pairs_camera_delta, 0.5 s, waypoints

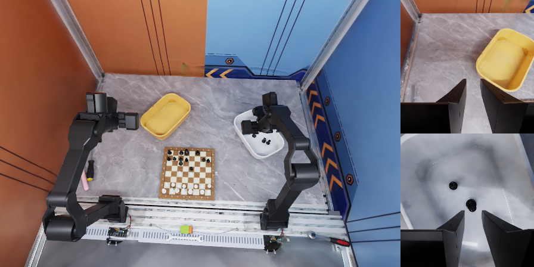R 271 -13 997, -4 24 97, 100 -7 6, 21. L -313 -63 828, 2 -23 97, 100 5 -1, 17. Camera 940, 1 -47 -88

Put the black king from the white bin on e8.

R: position x=+0 y=+7 z=+25 rotation rx=+0.0 ry=+0.2 rz=+0.0 grip=+1 | L: position x=+0 y=+0 z=+0 rotation rx=+0.0 ry=+0.0 rz=+0.1 grip=+1
